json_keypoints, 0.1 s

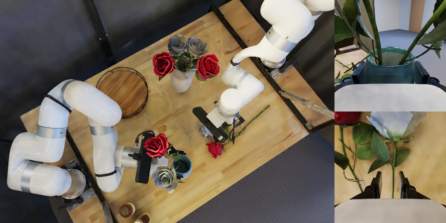R -119 -156 75, 0 -14 -99, 99 13 -2, 32. L -204 123 183, -65 -76 -3, -76 65 0, 78. Camera -252 230 1258, 23 -15 -96, -55 -84 0
{"right": {"points": [-118.3, -138.8, 193.5, -144.4, -158.9, 75.2, -93.3, -152.3, 74.0]}, "left": {"points": [-125.4, 213.2, 187.1, -240.9, 154.6, 183.5, -166.9, 90.5, 183.1]}}

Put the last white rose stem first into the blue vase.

{"right": {"points": [-114.0, -140.9, 192.7, -137.5, -165.7, 74.7, -85.1, -158.9, 74.6]}, "left": {"points": [-125.5, 213.3, 187.0, -236.7, 150.9, 183.4, -171.3, 94.3, 183.1]}}
